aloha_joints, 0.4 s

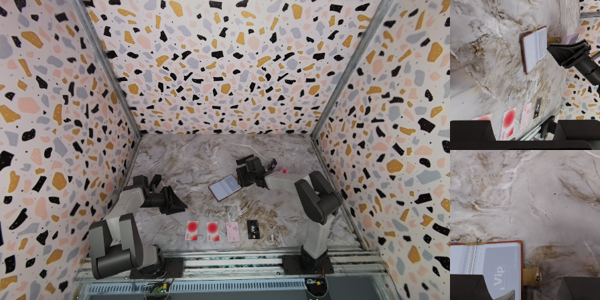R joints 30 110 62 2 -5 5, 384 -61 19, 55 42 -72, 50 -86 -13, 24. L joints 16 78 41 -48 56 -8, 201 209 114, 27 -79 -56, 20 -52 83, 22. Camera -133 61 883, 66 -4 -75, -3 -100 3
[0.271, 1.361, 0.719, -0.837, 0.981, -0.132, 0.30, 0.524, 1.922, 1.079, 0.033, -0.094, 0.085, 0.32]

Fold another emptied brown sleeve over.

[0.271, 1.361, 0.719, -0.837, 0.981, -0.132, 0.30, 0.605, 1.917, 1.059, -0.001, 0.020, 0.084, 0.32]
